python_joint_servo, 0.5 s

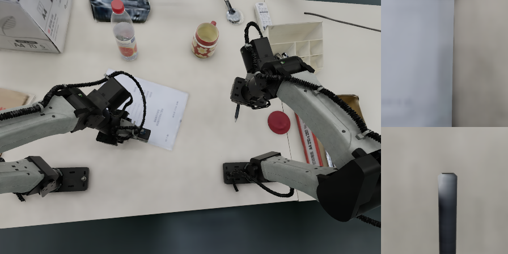R joints 16 76 52 -58 5 31, 231 -260 91, 15 -5 -99, -27 -96 1, 9. L joints -45 83 38 -36 19 61, 131 102 19, -12 -32 -94, -95 30 2, 30. Camera -4 -2 700, 23 -15 -96, -4 -99 14
right.servo_j([0.273, 1.332, 0.908, -1.020, 0.087, 0.545])
right.gripper.move(0.009)
left.servo_j([-0.787, 1.457, 0.664, -0.625, 0.325, 1.060])
left.gripper.move(0.030)

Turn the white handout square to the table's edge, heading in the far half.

right.gripper.move(0.000)
left.servo_j([-0.785, 1.459, 0.665, -0.610, 0.338, 1.070])
